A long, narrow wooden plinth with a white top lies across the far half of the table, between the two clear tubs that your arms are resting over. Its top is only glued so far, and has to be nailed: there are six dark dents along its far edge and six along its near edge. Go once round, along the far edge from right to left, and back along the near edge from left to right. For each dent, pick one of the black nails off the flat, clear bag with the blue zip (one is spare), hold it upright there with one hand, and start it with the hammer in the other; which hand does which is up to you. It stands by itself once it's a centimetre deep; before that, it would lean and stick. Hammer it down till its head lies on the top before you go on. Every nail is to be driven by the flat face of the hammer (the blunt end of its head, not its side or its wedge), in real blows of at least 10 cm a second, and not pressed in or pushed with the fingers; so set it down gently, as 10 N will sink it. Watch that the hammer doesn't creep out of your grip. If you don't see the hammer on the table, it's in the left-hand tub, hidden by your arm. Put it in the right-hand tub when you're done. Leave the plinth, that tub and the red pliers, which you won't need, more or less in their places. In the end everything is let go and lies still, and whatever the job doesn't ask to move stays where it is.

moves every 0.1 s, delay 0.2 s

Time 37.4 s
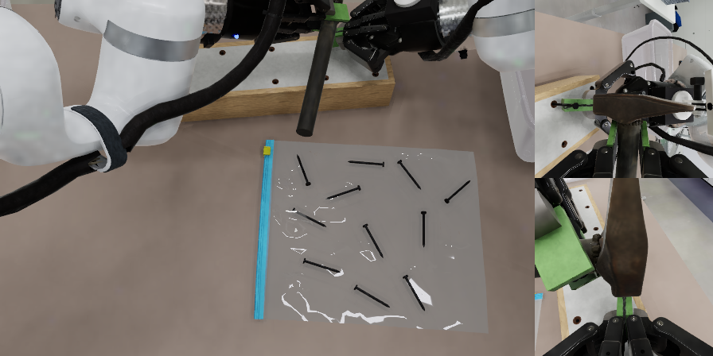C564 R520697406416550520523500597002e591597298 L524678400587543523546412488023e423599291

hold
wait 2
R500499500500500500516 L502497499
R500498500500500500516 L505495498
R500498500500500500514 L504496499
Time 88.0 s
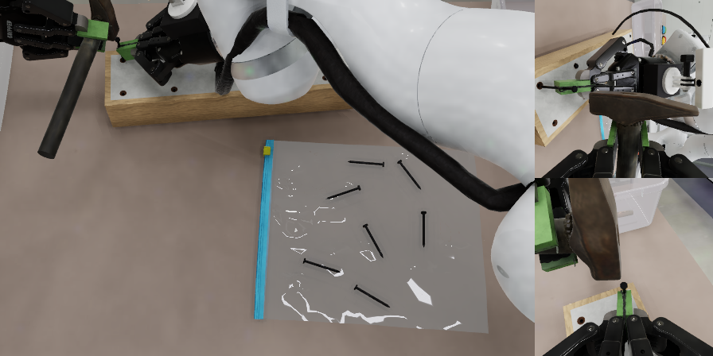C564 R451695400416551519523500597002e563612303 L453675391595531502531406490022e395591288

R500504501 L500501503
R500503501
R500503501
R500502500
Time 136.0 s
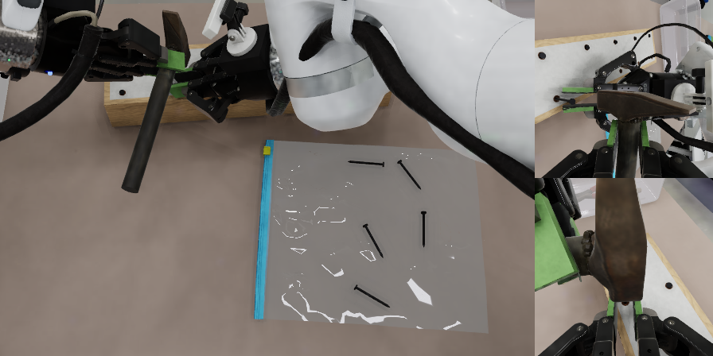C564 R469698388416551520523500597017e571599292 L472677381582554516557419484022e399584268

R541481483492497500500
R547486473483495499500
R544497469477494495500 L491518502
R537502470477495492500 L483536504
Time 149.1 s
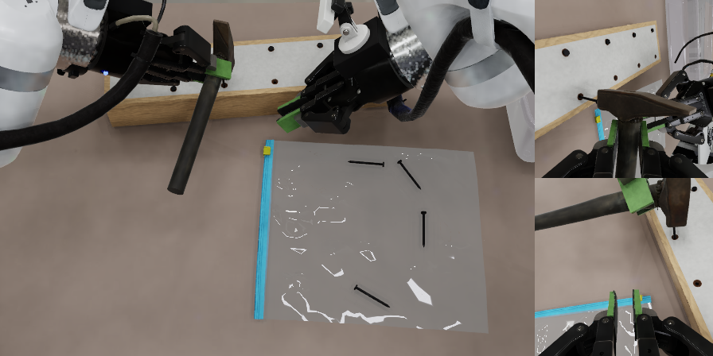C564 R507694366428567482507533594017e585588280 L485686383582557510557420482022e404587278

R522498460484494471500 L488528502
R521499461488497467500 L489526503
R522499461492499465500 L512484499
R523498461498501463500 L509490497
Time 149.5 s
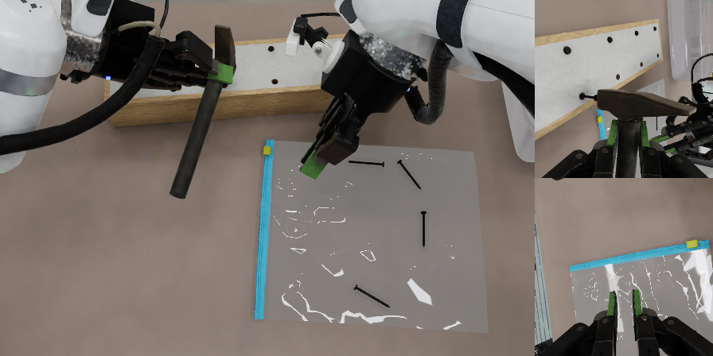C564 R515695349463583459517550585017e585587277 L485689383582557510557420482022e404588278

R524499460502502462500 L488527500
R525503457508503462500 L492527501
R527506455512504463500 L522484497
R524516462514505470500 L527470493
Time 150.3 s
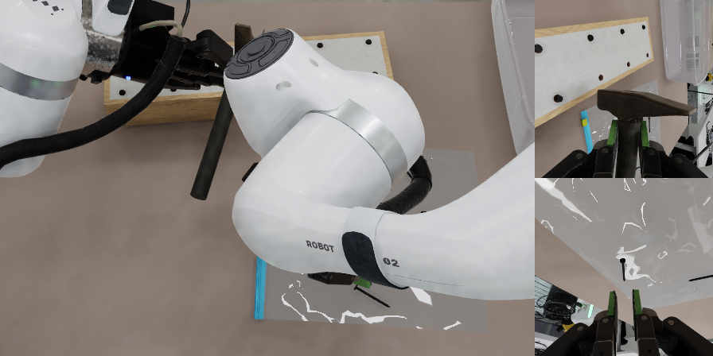C564 R531704318540588475552501586017e582585266 L490687382581558511558421482022e405588278

R504499500 L495472500
R500500500 L500500500500500500490
L500500500500500500490
L500520500
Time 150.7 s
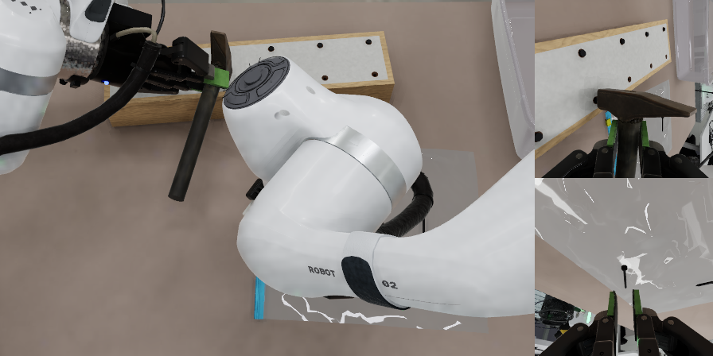C564 R531706318539589475553501585017e582585266 L485685383582556511557420482022e405589281

L505493502
L500494498
L498504497
L499503500
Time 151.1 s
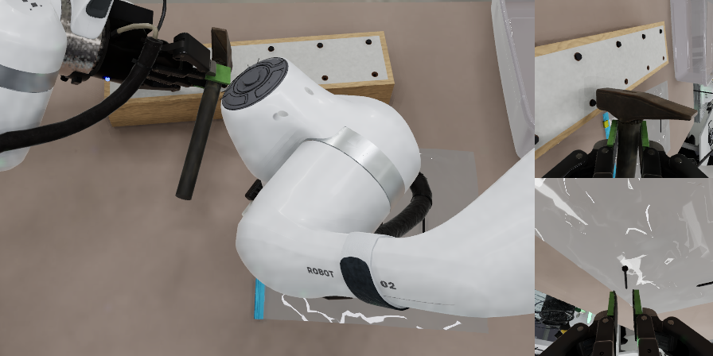C564 R531706318539588475553501585017e582585266 L485690383581557510558420482022e405589281

hold
hold
hold
hold
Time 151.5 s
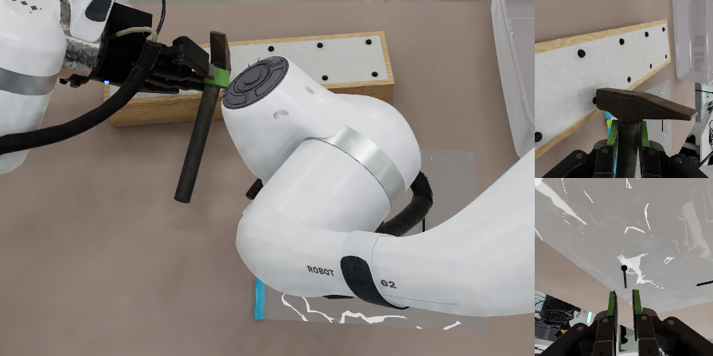C564 R531706318539588474553501585017e582585266 L485690383581557510558421482022e404588280

R500499499 L497485499
R501498499 L494471498501499499490
L495475497
L497493496
L500507499
L501502501
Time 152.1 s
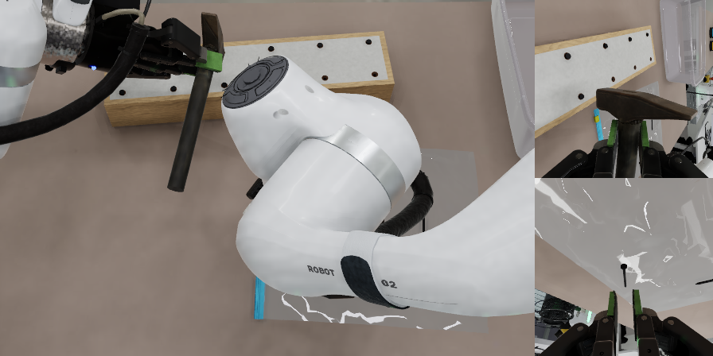C564 R531705318539588474553501585017e582585266 L483683383582556512557420482022e403587276

L501498501
hold
hold
hold
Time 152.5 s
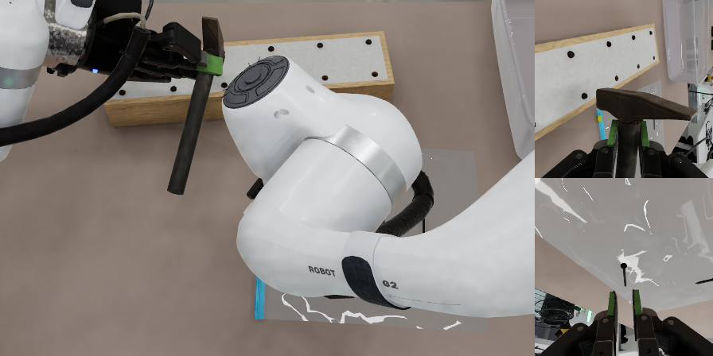C564 R532705318539588474553501585017e582585266 L483683383582556511557420482022e403587277

R501509499501499501500
R503517499
R503520499
R500516501
R498509502
R499506502
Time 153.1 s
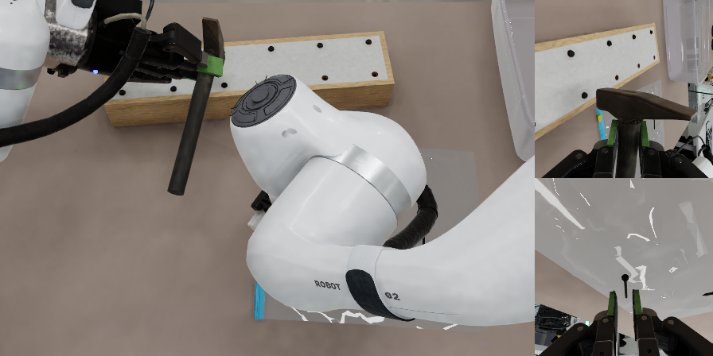C564 R533712317539589475552501585017e581585266 L483683383582556511558420482022e403587277

R500503501500500500482
R500502501500500500482
R500502501500500500486
R499502502500500500495
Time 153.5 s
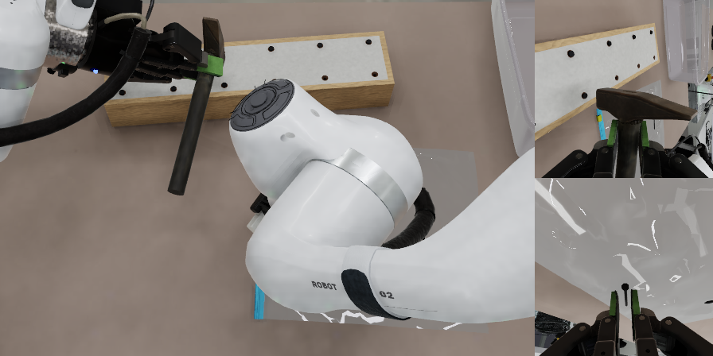C564 R533713317539589475552501585005e580585267 L483683383582556511558420482022e403587277

R499502501
R499501501
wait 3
R500486501
R500470501
R498445505492498513498
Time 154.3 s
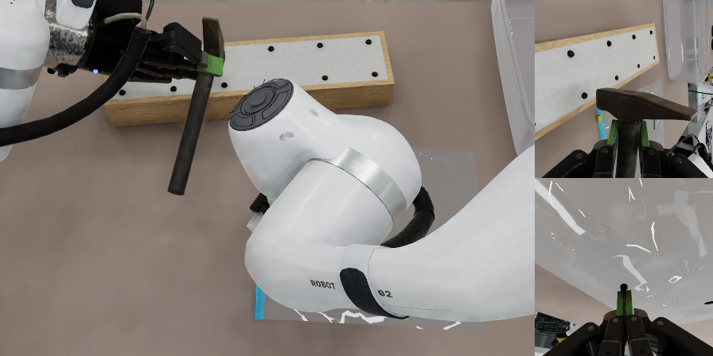C564 R532712318539589475552501585002e582585266 L483683383582556511558420482022e403587277

R496432508484496525498
R493444531483497536498
R487462545486496539498
R479483554494497543498
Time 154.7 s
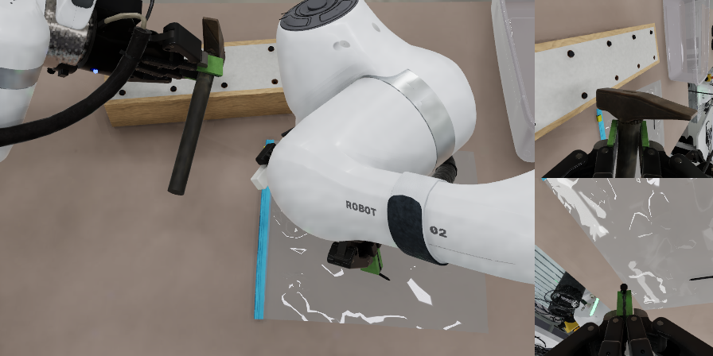C564 R531689324511592463544529585002e589583263 L483683383582556511558420482022e403587277

R479487555500498543498
R479488555510501542498
R478490556515503541498
R478494559522507536498
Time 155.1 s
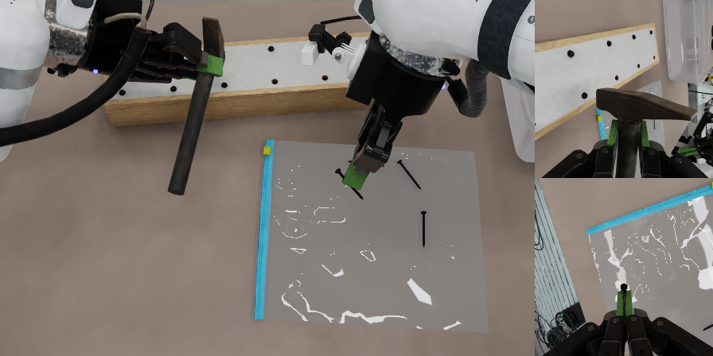C564 R523683349457582464516547587002e591584268 L483683383582556511558420482022e403587277

R478496561525510533498
R475499562527512525498 L507489497499501501490
R474503562527513519498 L514478494498503501490
R471514547520511511498 L524476490497504501490
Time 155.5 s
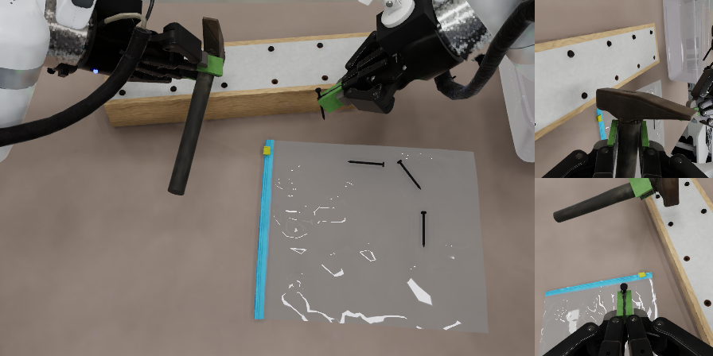C564 R515682376421561499512519597002e589586275 L484683383582557511558420482022e403587276

R468520531513508507498 L528486488496504501490
R476518514506503503498 L522501491497503501490
R485510507502501502498 L515505495
R494499501 L504505499
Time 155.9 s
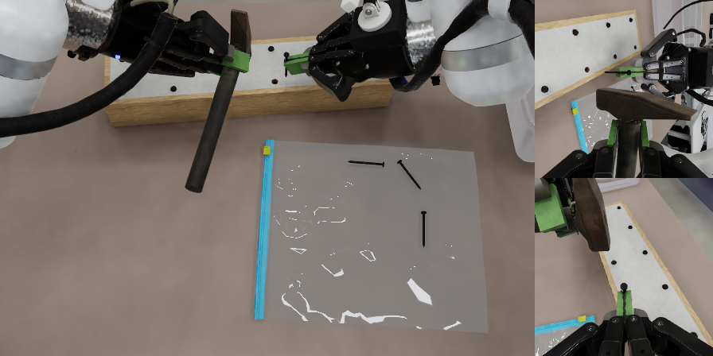C564 R505692390417551520524500597002e583590283 L495676378581558503558420482022e404586275

R496495500 L502502499
R497494499
R497495499
R497495499
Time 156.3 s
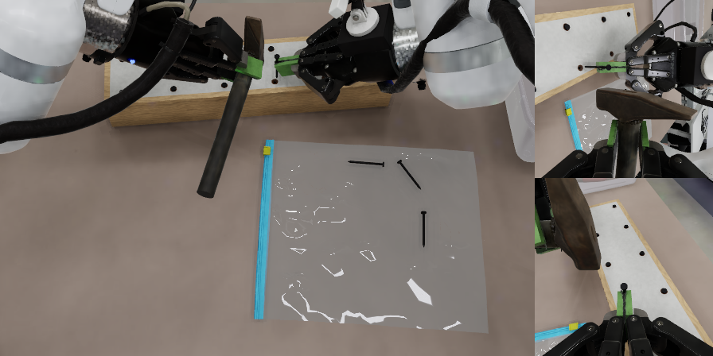C564 R504693391416551520523500597002e582591285 L496677378581558503558420483022e405587276

R498496499
R499497499
hold
hold
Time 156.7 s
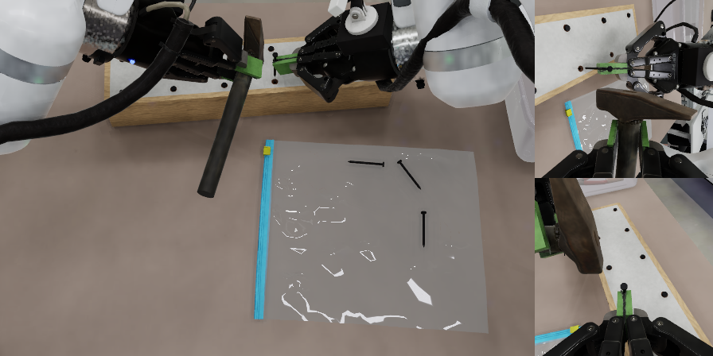C564 R504691391416550520523500597002e582591285 L496677378581558503558420483022e405587276

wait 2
R500503500 L504497503
R500507500 L508494506
R500510500 L519495511
R500510501 L526499513
R500507501 L525504512
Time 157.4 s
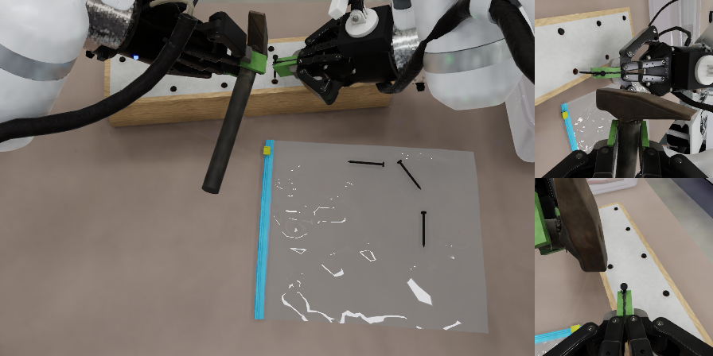C564 R504694390416550520523500597002e581591285 L500675380582558503557420482022e407588278

R500504501 L518505510
R500503501 L507503505
R500503501 L502501502
R500503501
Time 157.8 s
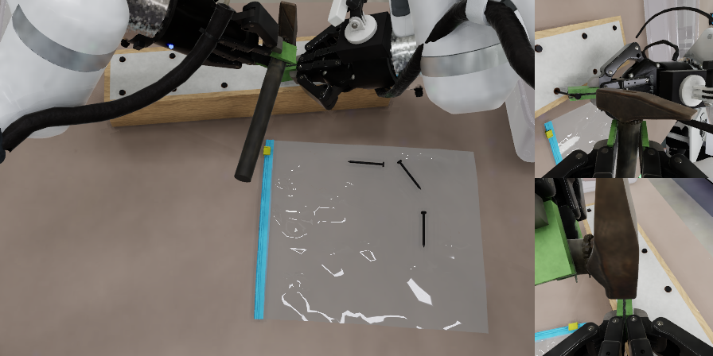C564 R504695390416550520523500597002e581592286 L506677383582558503557420482022e409590282

R499503501
R499502501
R500501500
hold
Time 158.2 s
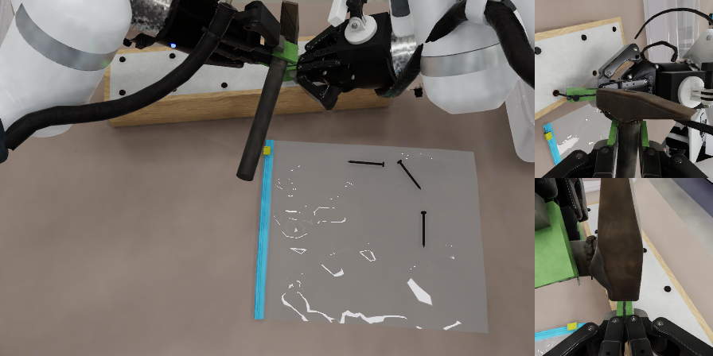C564 R504695391416550520523500597002e581592287 L506677383581558503558420482022e409590282

hold
R500502500 L490515504
L480531506
R500503500 L493513502
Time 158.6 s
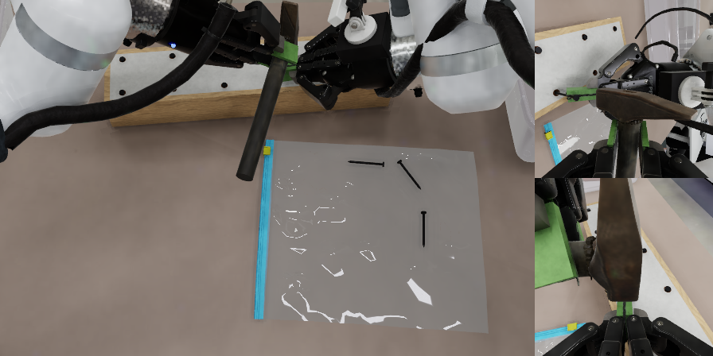C564 R504695391416550520523500597002e581592287 L506678383581558503558420483022e409590282

R500504500 L516481496
R500500500 L500500500
L500500500
L493506502
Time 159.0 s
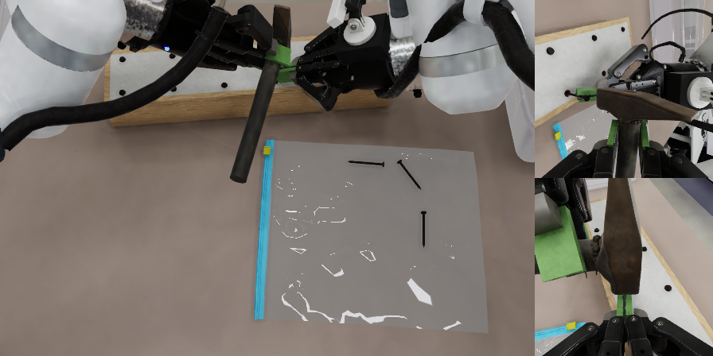C564 R504696391416550520523500597002e581592287 L506677383581558503558420482022e409590283

L509488498
L505496498
L497506501
L498502501
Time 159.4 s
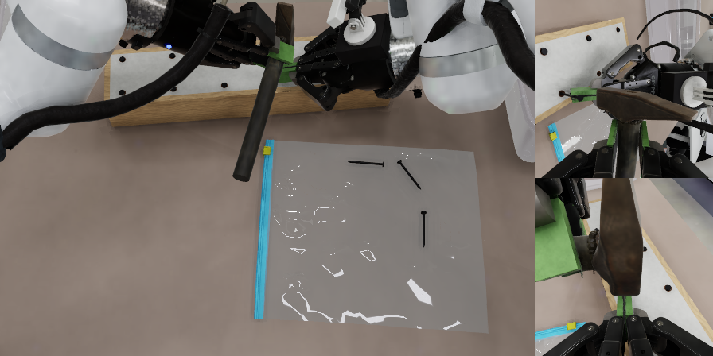C564 R504696391416550520523500597002e581592287 L505679383581558503558420483022e409590283

L501498499
hold
hold
hold
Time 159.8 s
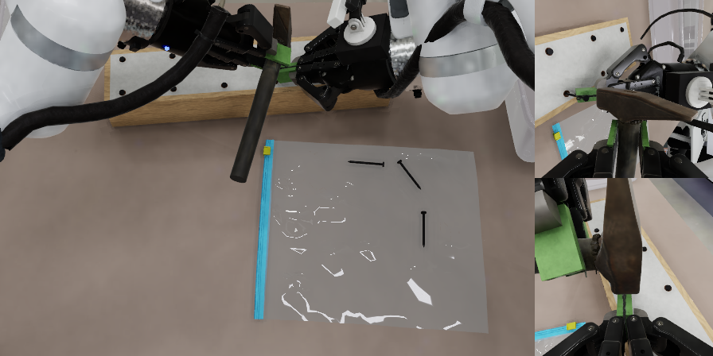C564 R504696391416550520523500597002e581592287 L504679384581558503558420482022e409590283

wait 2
L505497499499500501490
R500501500 L509494497498501502490
L507495498
L502498500
R500502500 L487517504
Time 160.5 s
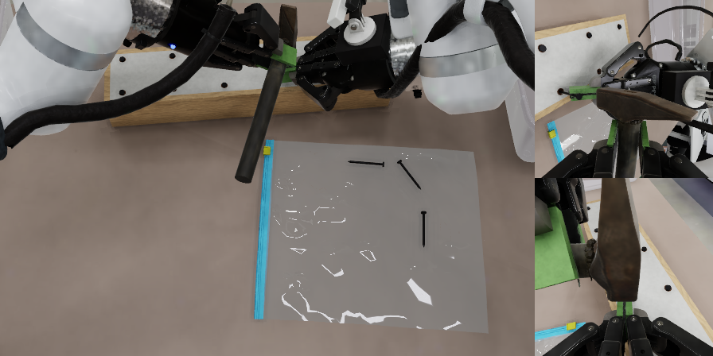C564 R504696391416550520523500597002e581592287 L507677383580559502559421483022e410591283

R500503500 L478531506
R500504500 L493512502
R500503500 L516481496
L520477494
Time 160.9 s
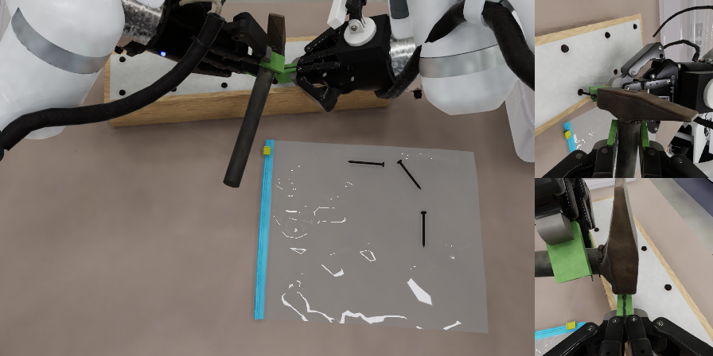C564 R504698391416550520523500597002e581593287 L501684384581559501558421484023e410591284

L507491498
L493508503
L497504502
L504496499
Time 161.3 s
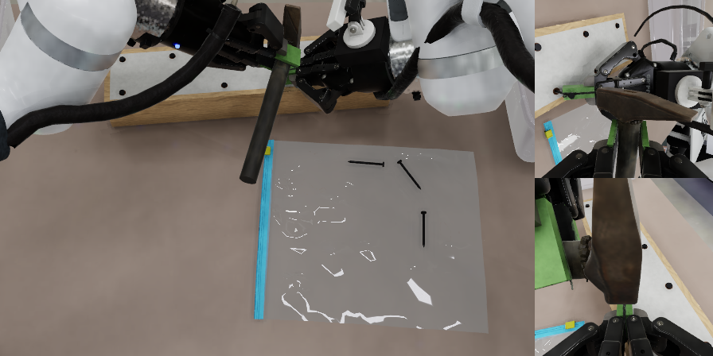C564 R504698391416550520523500597002e580593288 L506680383580560502559421483022e410590283

L502498499
L498502500
L498501500
hold
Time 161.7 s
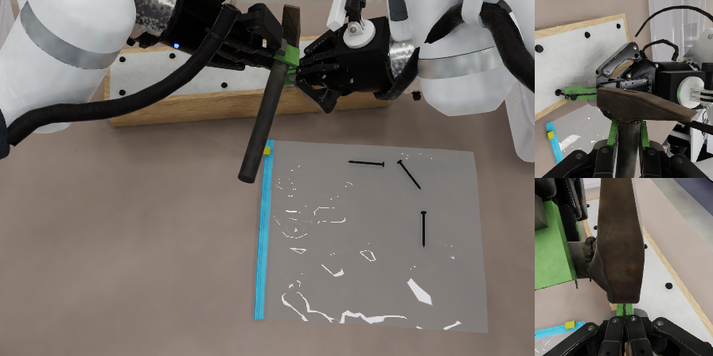C564 R504698391416550520523500597002e580593288 L506679383580560502559421484022e410591283

hold
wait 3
R500499500500500500516 L501498500
R500498500500500500516 L502495500501500499490
R500498500500500500514 L501496500
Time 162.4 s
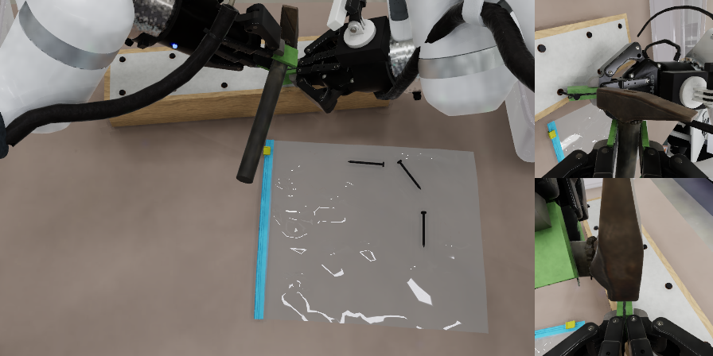C564 R504697391416550520523500597003e581593288 L506678383580560502559421483022e410591283

R500499500500500500505
R514493497
R527485493
R538483483488500499500
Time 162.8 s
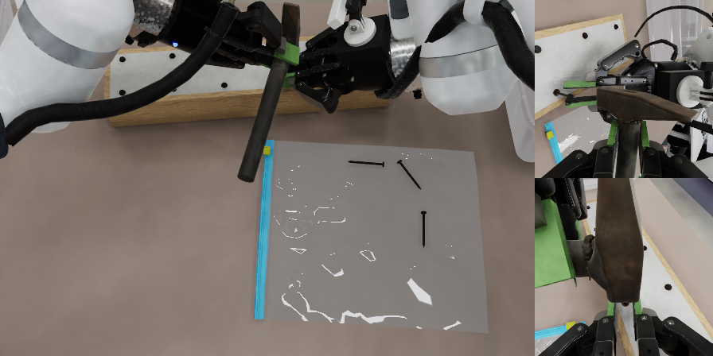C564 R505697390416550520523500597017e582591286 L507677383581559502558421483022e410590283

R538488475476500497500
R530500473470501493500 L491518503
R524504474470503492500 L483536505
R519506473471504489500 L495517502
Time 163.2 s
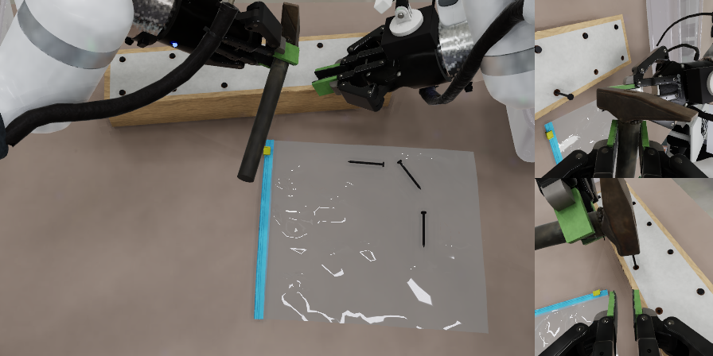C564 R521692380419559504527531591017e588588280 L505681383581559502558421483022e410591284

R519503474471505488500 L514482497
R519499477473506485500 L508493497
R519500477473507483500 L488528502
R518500478475509480500 L489525503
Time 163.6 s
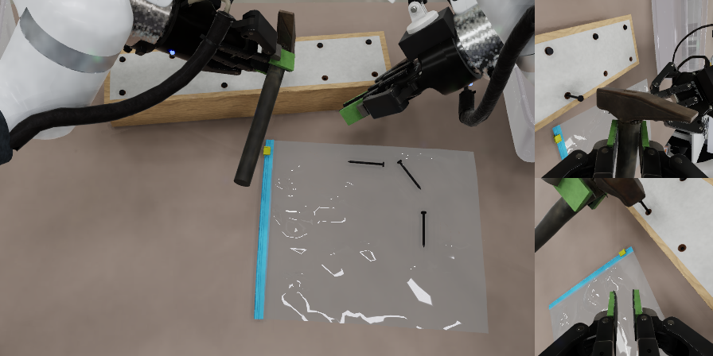C564 R528694370429568485540557572017e590587278 L507679382581558502558420482022e410592285

R518500477476510478500 L513484499
R518499477479512476500 L510491497
R518499477480513474500 L489528501
R519500477483514473500 L493527502
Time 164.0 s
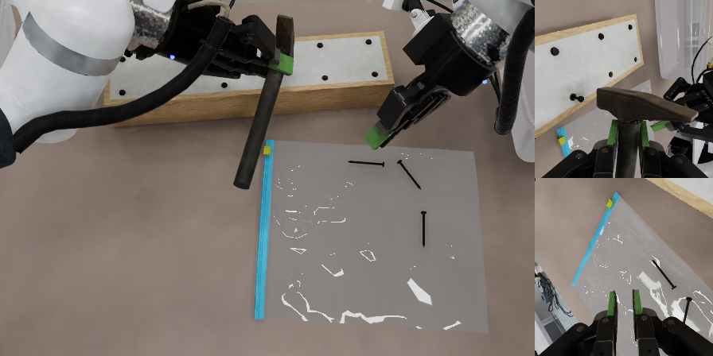C564 R536694360448579468568561540017e590586277 L508681383581558502558420482022e411592286

R520501477485515471500 L522484496
R521505475488517470500 L528471492
R521508473490517469500 L509492495
R517517477494515472500 L475529508
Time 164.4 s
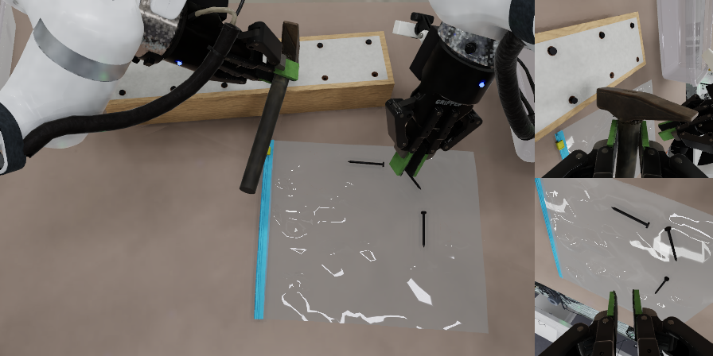C564 R545695350475586457594532509017e590586275 L512682381581558502558420482022e411593287

R513523483496513476500 L465540511
R507523490499507488500 L478510504
R504520496500501497500 L495473499
R502509499 L503466496
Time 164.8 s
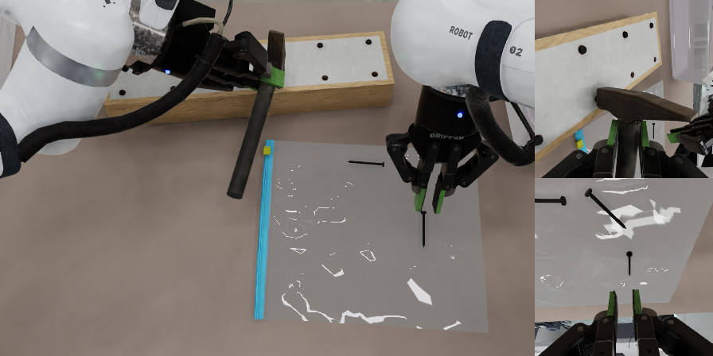C564 R551703342496588453599500490017e589586274 L501693385581558502558420483022e410593287

R500502500 L499480497
R498499502 L496503500
R498500501 L499502501
R498500501 L501498500
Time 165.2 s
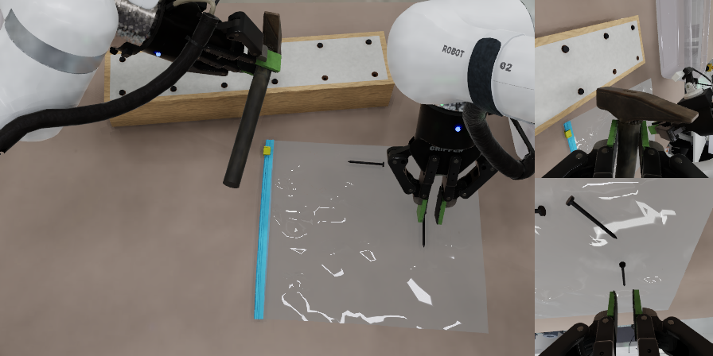C564 R552705341495588453599500490017e588586274 L501683384581559502558421483022e409591284

R498500501
R498500501
hold
hold
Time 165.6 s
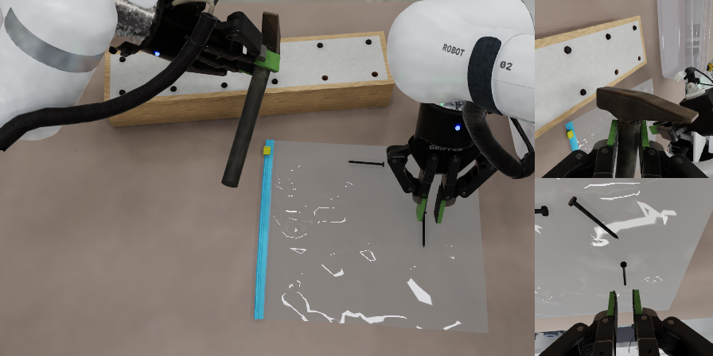C564 R551705341495588453600500490017e588586275 L501683384581559502558421483022e409591284

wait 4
R501508498
R502517497
R502520498
R500516500
R499507500
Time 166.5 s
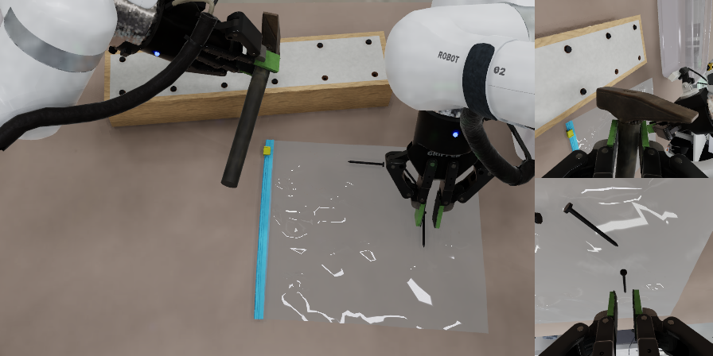C564 R552711341495588453600500490017e587587276 L501683384581559502558421483022e409591284

R500505500
R501503500501500500482
R501502500501500500482
R501501499501500500486
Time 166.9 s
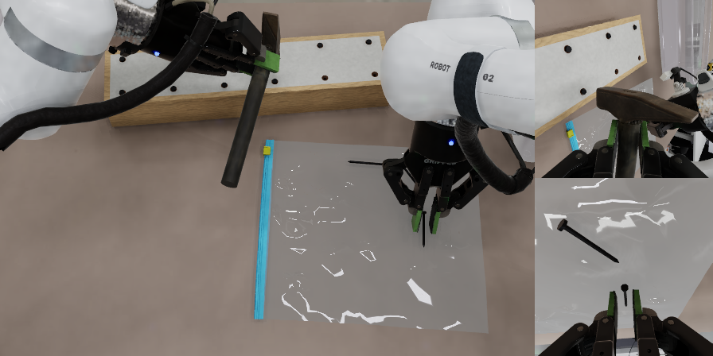C564 R551713341495588453600500490014e587587277 L501683384581559502558421483022e409591284

R502501498500500500495
R502501499
hold
hold
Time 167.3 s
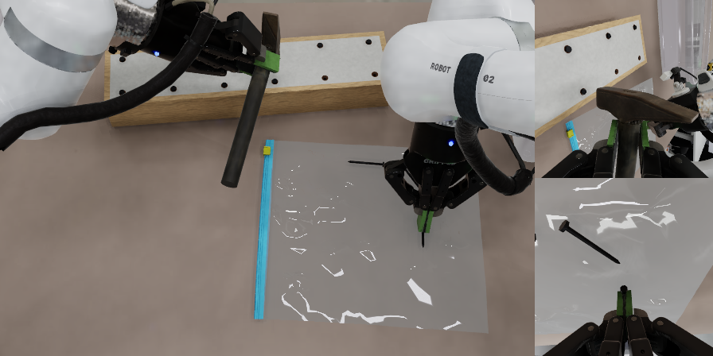C564 R552713341495588453600501490002e588586275 L501683384581559502558421483022e409591284

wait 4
R500486499
R500472499
R497450502503492514498
R496441506505484528498
R494449514509482535498
R490462521511481534498
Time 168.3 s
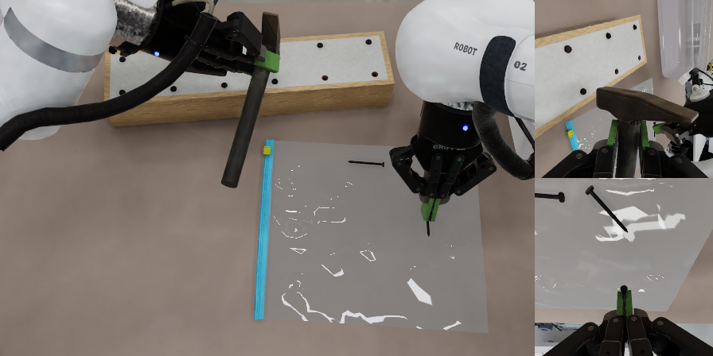C564 R550697342483588456598520503002e592584270 L501683384581559502558421483022e409591284

R481477529516482531498
R480482534518483531498
R481487536523484529498
R481489536525485528498
